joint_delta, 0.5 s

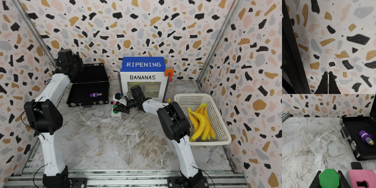R joints 31 131 90 2 -54 -32, 403 93 99, -1 93 -36, 100 1 0, 29. L joints 1 131 126 -13 -5 -92, 667 333 282, 95 10 -30, 30 5 95, 4. Camera -60 -57 795, 64 -2 -77, -1 -100 1

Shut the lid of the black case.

R500510497505504499471 L503517504499501506499
